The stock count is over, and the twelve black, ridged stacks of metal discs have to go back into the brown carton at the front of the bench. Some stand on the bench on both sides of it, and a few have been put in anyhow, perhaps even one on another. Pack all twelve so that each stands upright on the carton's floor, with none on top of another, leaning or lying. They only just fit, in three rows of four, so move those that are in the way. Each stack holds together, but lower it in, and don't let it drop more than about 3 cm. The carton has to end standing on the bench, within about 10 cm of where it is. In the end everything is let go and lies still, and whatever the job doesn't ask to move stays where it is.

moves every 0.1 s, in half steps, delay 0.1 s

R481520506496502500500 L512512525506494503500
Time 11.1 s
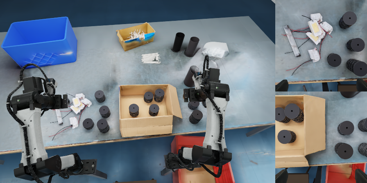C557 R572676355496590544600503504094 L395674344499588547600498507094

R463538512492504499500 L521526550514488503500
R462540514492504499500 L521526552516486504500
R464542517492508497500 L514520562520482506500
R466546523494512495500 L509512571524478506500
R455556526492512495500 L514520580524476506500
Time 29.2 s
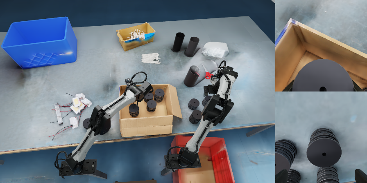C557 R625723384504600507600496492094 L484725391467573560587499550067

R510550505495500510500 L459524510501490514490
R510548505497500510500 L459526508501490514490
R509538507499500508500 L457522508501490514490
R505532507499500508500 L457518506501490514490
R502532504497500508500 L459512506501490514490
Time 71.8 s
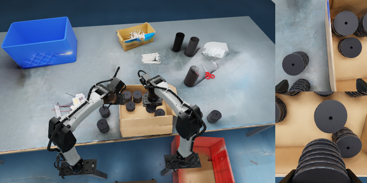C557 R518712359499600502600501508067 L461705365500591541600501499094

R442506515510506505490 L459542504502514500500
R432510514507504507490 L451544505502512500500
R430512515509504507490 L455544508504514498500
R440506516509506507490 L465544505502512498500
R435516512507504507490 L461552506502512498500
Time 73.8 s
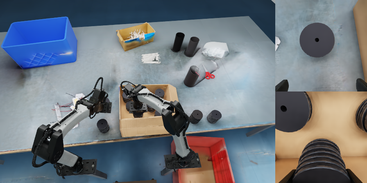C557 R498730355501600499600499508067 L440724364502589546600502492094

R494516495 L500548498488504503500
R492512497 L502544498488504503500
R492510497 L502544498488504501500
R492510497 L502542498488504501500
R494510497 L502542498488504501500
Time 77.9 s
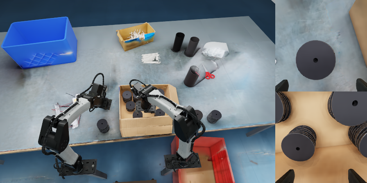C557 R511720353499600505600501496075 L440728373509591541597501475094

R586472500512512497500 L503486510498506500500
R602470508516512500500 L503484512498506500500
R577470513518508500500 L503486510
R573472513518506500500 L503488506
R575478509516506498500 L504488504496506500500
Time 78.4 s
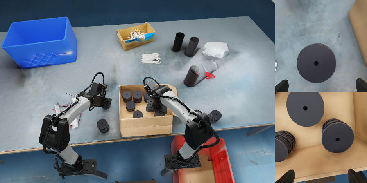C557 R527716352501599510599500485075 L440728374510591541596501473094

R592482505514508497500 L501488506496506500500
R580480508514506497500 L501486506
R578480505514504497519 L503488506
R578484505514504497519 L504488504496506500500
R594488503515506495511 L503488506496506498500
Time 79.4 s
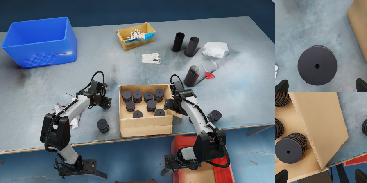C557 R557714352505598519595500470094 L439728375512591539595501468094

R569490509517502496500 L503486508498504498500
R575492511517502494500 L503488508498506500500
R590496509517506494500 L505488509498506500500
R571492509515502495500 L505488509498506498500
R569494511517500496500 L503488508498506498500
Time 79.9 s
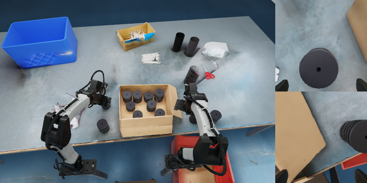C557 R574715352510597522592499461094 L439727377513591539594501466094

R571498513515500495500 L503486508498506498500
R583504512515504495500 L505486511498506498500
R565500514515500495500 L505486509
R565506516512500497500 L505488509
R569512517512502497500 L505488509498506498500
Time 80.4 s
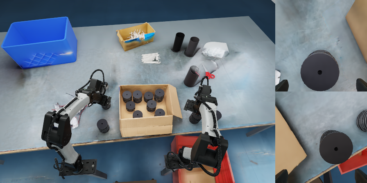C557 R588716352515595526589499455094 L439727378515591539593500463094

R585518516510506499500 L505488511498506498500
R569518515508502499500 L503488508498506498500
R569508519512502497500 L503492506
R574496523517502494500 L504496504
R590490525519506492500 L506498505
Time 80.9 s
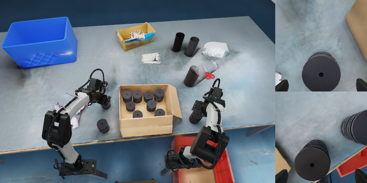C557 R602719352517595526585499448094 L439727379516591538592500461094

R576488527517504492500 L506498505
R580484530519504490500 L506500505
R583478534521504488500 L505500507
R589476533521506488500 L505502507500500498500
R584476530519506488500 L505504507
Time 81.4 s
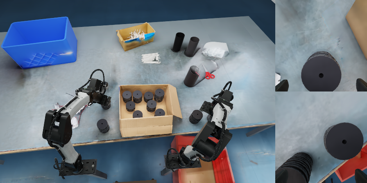C557 R616722351521594527580499440094 L439728379516591537592500461094

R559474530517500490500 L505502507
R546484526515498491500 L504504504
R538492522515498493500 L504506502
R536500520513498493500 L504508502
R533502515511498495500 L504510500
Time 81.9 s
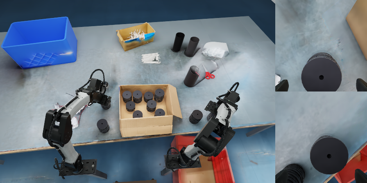C557 R624723353525592530578499437094 L439728380516591538592500461094

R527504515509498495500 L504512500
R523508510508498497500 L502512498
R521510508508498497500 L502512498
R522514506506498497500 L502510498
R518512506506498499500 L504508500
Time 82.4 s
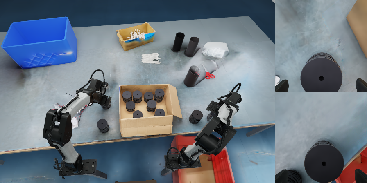C557 R627724353526591531577500436094 L439729380516591538592500461094

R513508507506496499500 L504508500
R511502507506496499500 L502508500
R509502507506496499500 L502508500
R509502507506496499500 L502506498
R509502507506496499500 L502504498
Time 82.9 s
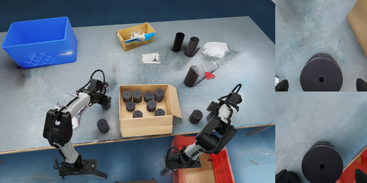C557 R628726353526591531577500436094 L439730380516591538592500461094

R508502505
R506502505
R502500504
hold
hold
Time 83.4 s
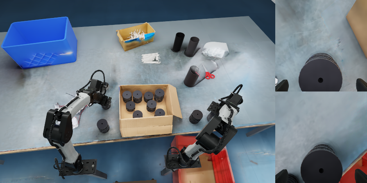C557 R629726354526590534578501437094 L439731380517591537592499461094

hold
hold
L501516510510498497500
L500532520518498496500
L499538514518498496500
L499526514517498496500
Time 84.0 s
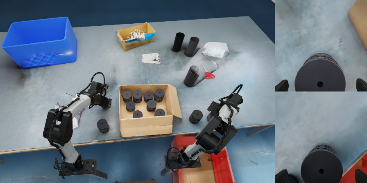C557 R629726354526590534578501437094 L439736379517590539592499461094

L500506516512500497495
L501496514508500499495
L503490512506500499492
L501492508504500498495
L501494506
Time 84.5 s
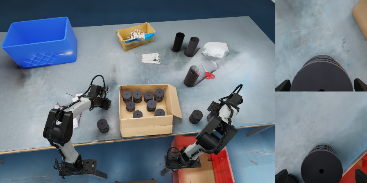C557 R629726354526590534578501437094 L439739379518589543592500461087

L501494506
L499494506
L500496504
L500496504502500500495
L500496502502500500495
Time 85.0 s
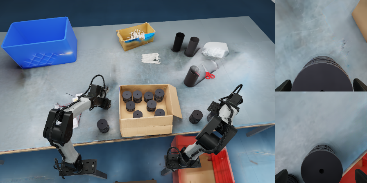C557 R629726354526590534578501437094 L439738380518588543592500461084

hold
hold
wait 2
L500498500500500500494
L500498500500500500494
hold
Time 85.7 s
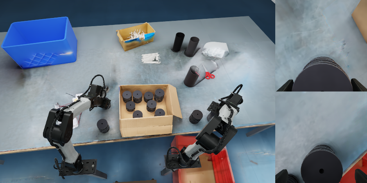C557 R629726354526590534578501437094 L439738380518588544592500461077

hold
hold
hold
L500498500500500500460
L500498500500500500460
L500498500500500500460
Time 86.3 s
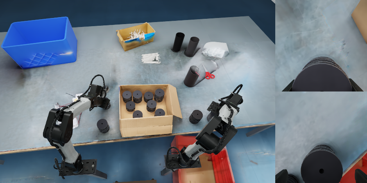C557 R629726354526590534578501437094 L439738380519588544592500461067

L500498500500500500460
L500498500500500500460
L503466508506500499490
L504434517510500497490
L509396513512500497490
L513358507514502497490
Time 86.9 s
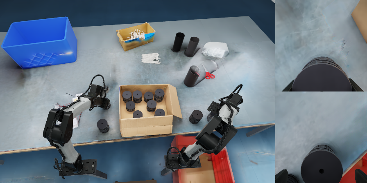C557 R629726354526590534578501437094 L439738380518589543592500461067

L526328497514504497490
L524356496512504497490
L528368477504504498490
L546384462498506500490
L561374454496508502490
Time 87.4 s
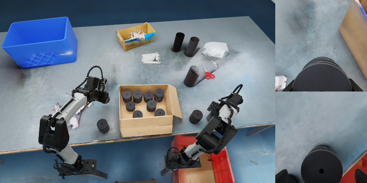C557 R629726354526590534578501437094 L442716379520588544591500459067

L578380465500508500490
L581396474502506502490
L572426479498504504490
L572454485498502504490
L575476491498502504490
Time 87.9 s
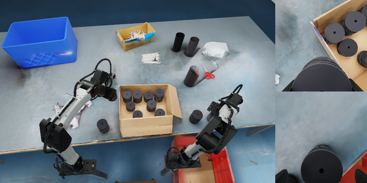C557 R629726354526590534578501437094 L458698375526587542587498451067

L581482494500502504490
L556480499
L560476506508498501490
L566480508508498501490
L583482512510500501490
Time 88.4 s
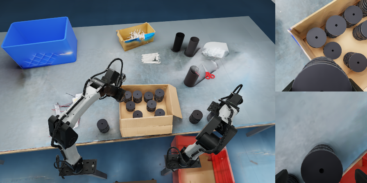C557 R629726354526590534578501437094 L471697373527588539585497448067

L571486509508502501490
L570492505508502501490
L568492505508500501490
L584492508510500499490
L568492507508500499490
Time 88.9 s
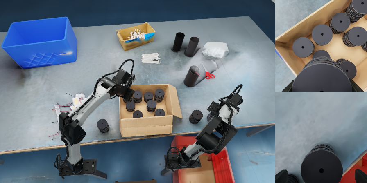C557 R629726354526590534578501437094 L485698373528588539583498444067

L568502503506502501490
L564510502506502503490
L570514505506502503490
L560512500
L542518500504500502490
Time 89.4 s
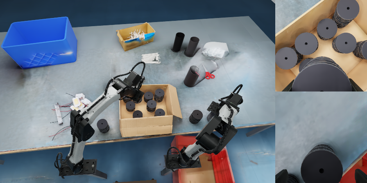C557 R629726354526590534578501437094 L498702373530588537580498440067

L524518506504498502490
L517518512506496503490
L517522512506496503490
L519524512506496503490
L519522512506496503490
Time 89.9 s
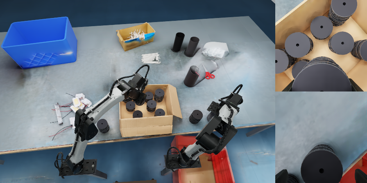C557 R629726354526590534578501437094 L501706372529589534580498440067

L519524512508498503490
L521524510508498503490
L521522510508498501490
L521520510508498501490
L519516510508498501490
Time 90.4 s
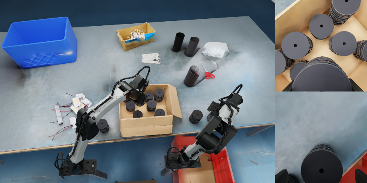C557 R629726354526590534578501437094 L502710372528590534580498440067

L517510510508498501490
L517508508508498501490
L515506508508498501490
L515506508508498501490
L515506508506498501490
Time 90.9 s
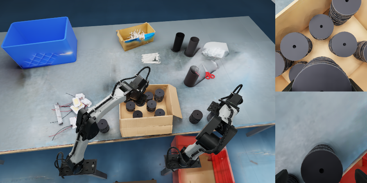C557 R629726354526590534578501437094 L503711372528590534580498440067

L514506505
L508504505
L503498506
L501492506
L500492504
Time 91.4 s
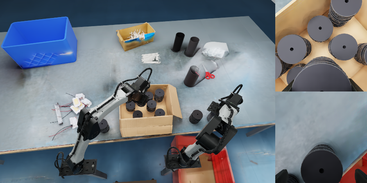C557 R629726354526591534578501437094 L505713373527589536580500440067

L500492502
L500494502
L500494502
L500494502
L500494502
L500494502
L500494502
L500494502
L502494500
L502496500
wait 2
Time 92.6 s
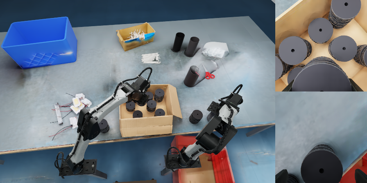C557 R629726354526591534578501437094 L505712373527589537580500440067

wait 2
R507516507507500493500 L500512498
R513532511513500487500 L500522500
R511540509513500487500 L500522500
R513530511513500487500 L500522498
R519506516513500487495 L498522496
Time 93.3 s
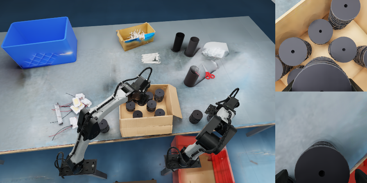C557 R627733352526591534578501437094 L505712374528589537580500440067

R517498516509500491495 L498520496
R515492513507500493492 L496520496
R513492511507500493495 L496520496
R513492511507500493500 L496516496
R513492511507500493500 L500504498
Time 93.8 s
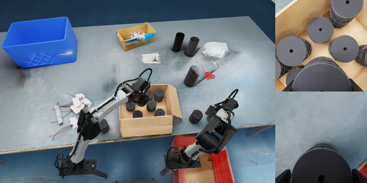C557 R628734353527589535578501437085 L505714373527589536580500440067

R511494511507500495500 L502496500
R511494509507500495500 L502496500
R509496507505500494495
R506498505502500496495
R504498502
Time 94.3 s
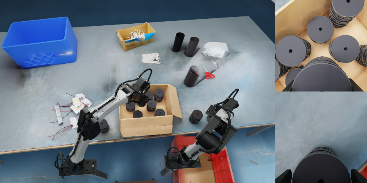C557 R629734354529588538578501437080 L505715373527589536580500440067

hold
hold
hold
R500500498500500500495 L504508504502500498490
R500500498500500500495 L509518509504500496490
R500500498500500500460 L511546511505500494490
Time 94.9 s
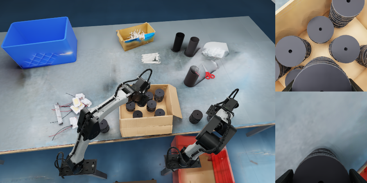C557 R629734354530587538578501437077 L505716374527589536580500440067

R500500498500500500460 L515562515507500493490
R504472504504500496460 L513574513507500493490
R509446511507500493460 L513572511509500491490
R509446511507500493460 L515542513511500491490
R505416515509500491490 L513526511509500491490
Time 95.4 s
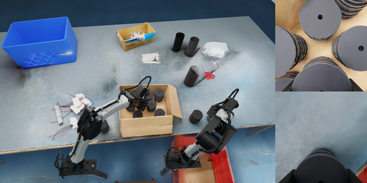C557 R629734354530588538578501437068 L504732373526590536580500440067

R504386518513502489490 L511512513509500493490
R506378523515502487490 L509512509507500495490
R494372524515504487490 L504508504
R472380519509506491490 L502502504
R462394514505506494490 L502498502502500498490
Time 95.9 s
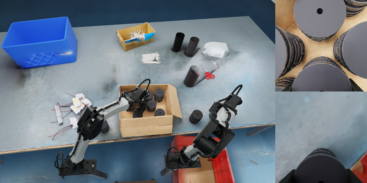C557 R628722355532586540578501437068 L505737373528588538580500440067

R456394514505508494490 L502498502500500500514
R457392512507512495490 L502496502500500500509
R459398510507512495490 L502494502500500500508
R452398514511514493490 L494484495498500502500
R447400513511514491490 L489472487493500505500
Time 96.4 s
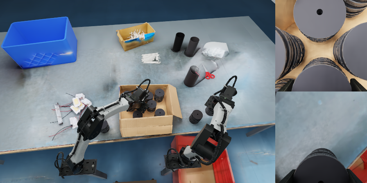C557 R618710359531587539577501436068 L505737373529588538580500440076

R449406511511514491490 L485464485493500507500
R447408511511514491490 L476440476491500507500
R445410509513518491490 L467420467491498507500
R445416509513518491490 L463410462491498505500
R443426509511516493490 L450416451489498509500
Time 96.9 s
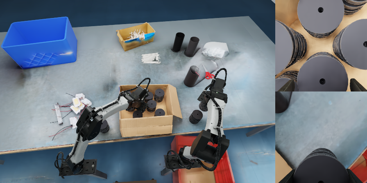C557 R604701362533586539576501435068 L503732372526590536580500440076

R447436509509518493490 L433436439485496513500
R447444511507518493490 L419458428478496518500
R465452507507518493490 L430482437478496518500
R465460507505518492490 L424490432478496518500
R461466508503518492490 L416490434478496518500
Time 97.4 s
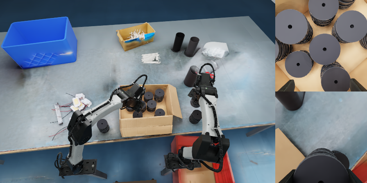C557 R591696365534586539574502433068 L496718365524591534580501441076

R447464513501514492490 L402482428478496516500
R436462516503514494490 L396472432479494514518
R439460512505516494490 L394474432479494514518
R441462508505516492490 L396482430479496514511
R441466506503516492490 L397498426477498514500
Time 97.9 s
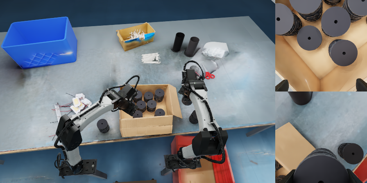C557 R576694369534586537573501432068 L482713356518594529583501444093

R441468506503516492490 L395506424476500516500
R443470507501516492490 L399508426477500514500
R441476506501514492490 L400512428477502514500
R441480506501512492490 L400516428477502512500
R443484505501512492490 L400520428477502512500
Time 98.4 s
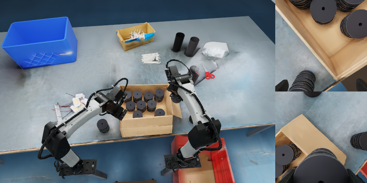C557 R559693373533587536572501431068 L465712347513596523584501446094

R445494505499510492490 L402526428477500512500
R449502507499508492490 L408528431477502512500
R455506508499506492490 L416530434479502510500
R472502503499506492490 L433524441479502510500
R488502503499506492490 L450528453481504508500
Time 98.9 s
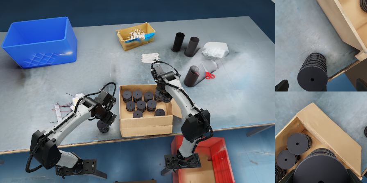C557 R544698376532589533572501430068 L450716340509598518586502449094

R498504502501506492490 L463532462483504506500
R502506502501504492490 L467538467483502504500
R500508502501502490490 L472532473488502503500
R500514500499502490490 L480524480492502501500
R500518500499502490490 L484520482492502499500
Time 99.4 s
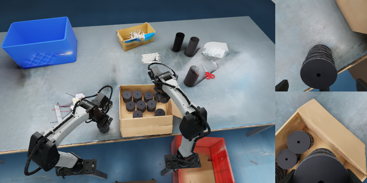C557 R542701376532589532571500430068 L444721337506599514586502449094

R502518500499502490490 L484518482492502499500
R502514502499502490490 L484518482492502501500
R500514502499500492490 L484520480492502501500
R502510502499500492490 L486516479490502501500
R502504500501500492490 L486512479490502501500
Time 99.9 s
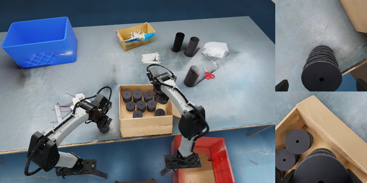C557 R541705377532590531571498430068 L443724337506599514586502449094

R504500498501500492490 L488506481492502501500
R504498496501500492490 L490506479490502501500
R504498496499500490490 L490506477490502501500
R504496496499500490490 L488506477490502501500
R506496497499502492490 L490506477490502501500
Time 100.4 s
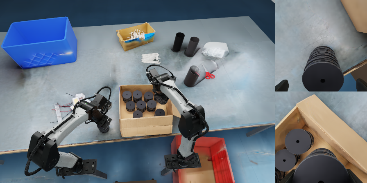C557 R541706377532589531571498430068 L442724338506599514586502449094

R508494499501502492490 L492504479492502501500
R510492501503502494490 L496502483494502501500
R508490499 L495502487
R504492498 L497502492
R502494496 L498502496
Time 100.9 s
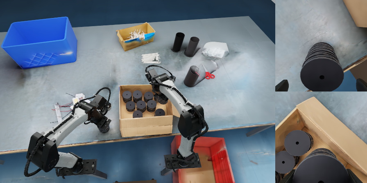C557 R541706377535588531571497430068 L442725336506599511585500448094

R500494498
R500494498
R498494500
R498494500
R498496502
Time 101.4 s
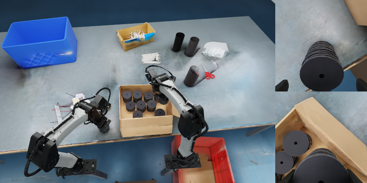C557 R542706377536588531571496429068 L441725335506599510585500448094

hold
hold
R500508500 L503518506504500498500
R498518502500500500490 L507536513509500495500
R498518500 L505542513509500495500
R498518500 L508530517513500495500
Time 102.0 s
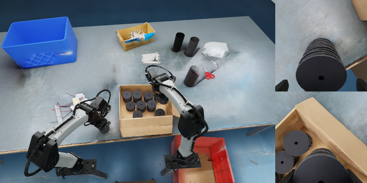C557 R542705377536588531571496430068 L440729333505600508585500448094

R500518500 L510512523513500495495
R500518500 L510502521511500495495
R502518500 L510496521511500495492
R500516500 L508496519508500497495
R500510502 L506496517508500497500
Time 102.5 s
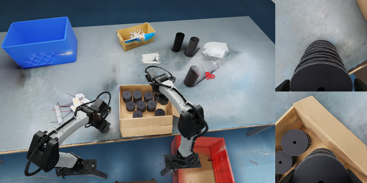C557 R542707376536588530571495430068 L440732333506599509585500448087

R500504502 L506496517506500497500
L507496515506500497500
L505496511
L503496506502500498495
L502498504502500500495
